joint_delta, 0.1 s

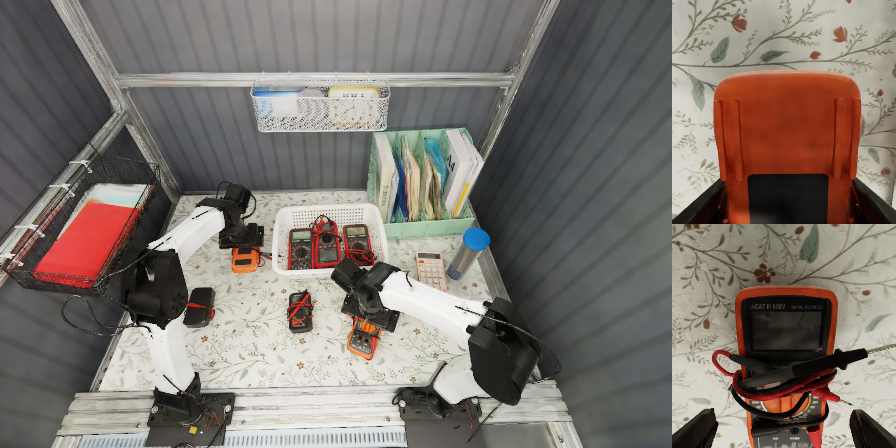R joints 45 84 57 -60 11 70, 198 -148 87, 16 -9 -98, -42 -91 1, 87. L joints -12 116 95 -54 -6 -13, 444 224 89, 28 3 -96, 4 -100 -2, 76. Camera -119 -49 873, 63 -1 -78, -3 -100 0

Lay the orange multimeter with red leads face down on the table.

R500500500500500500501 L501502497504501499459
